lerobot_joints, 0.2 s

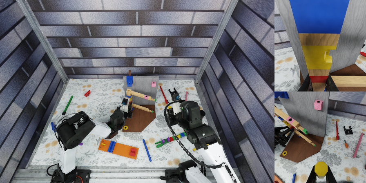R joints 17 46 54 -42 0 -1, 261 -224 263, 79 25 -56, 31 -95 0, 18. L joints -45 114 47 61 -26 0, 405 -1 120, 94 -33 -11, -34 -94 -5, 24. Camera -122 -53 875, 64 0 -77, 0 -100 0
{"right_j1.pos": 17.1, "right_j2.pos": 45.6, "right_j3.pos": 54.4, "right_j4.pos": -42.3, "right_j5.pos": -0.4, "right_j6.pos": -0.6, "right_grip.pos": 19, "left_j1.pos": -45.3, "left_j2.pos": 114.4, "left_j3.pos": 46.9, "left_j4.pos": 60.6, "left_j5.pos": -25.9, "left_j6.pos": 0.0, "left_grip.pos": 25}

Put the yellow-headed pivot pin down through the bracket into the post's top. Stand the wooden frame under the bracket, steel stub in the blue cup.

{"right_j1.pos": 17.1, "right_j2.pos": 45.6, "right_j3.pos": 54.4, "right_j4.pos": -42.3, "right_j5.pos": -0.4, "right_j6.pos": -0.6, "right_grip.pos": 0, "left_j1.pos": -45.3, "left_j2.pos": 115.6, "left_j3.pos": 48.1, "left_j4.pos": 61.4, "left_j5.pos": -25.7, "left_j6.pos": -0.8, "left_grip.pos": 0}
